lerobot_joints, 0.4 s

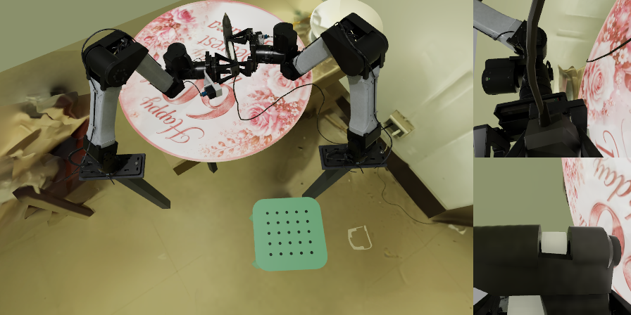R joints 36 119 54 56 -40 99, 346 -12 138, 23 97 -12, -28 -5 -96, 95. L joints -41 127 53 73 48 84, 288 -19 126, 1 -100 -1, -11 0 -99, 42. Camera -304 -16 863, 35 0 -94, -4 -100 -2
{"right_j1.pos": 36.2, "right_j2.pos": 119.2, "right_j3.pos": 54.3, "right_j4.pos": 56.0, "right_j5.pos": -40.0, "right_j6.pos": 99.2, "right_grip.pos": 100, "left_j1.pos": -41.1, "left_j2.pos": 127.1, "left_j3.pos": 53.4, "left_j4.pos": 73.3, "left_j5.pos": 48.1, "left_j6.pos": 83.6, "left_grip.pos": 45}

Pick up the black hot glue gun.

{"right_j1.pos": 35.9, "right_j2.pos": 119.8, "right_j3.pos": 54.4, "right_j4.pos": 56.3, "right_j5.pos": -40.8, "right_j6.pos": 99.0, "right_grip.pos": 95, "left_j1.pos": -41.1, "left_j2.pos": 127.1, "left_j3.pos": 53.4, "left_j4.pos": 73.3, "left_j5.pos": 48.1, "left_j6.pos": 83.6, "left_grip.pos": 27}
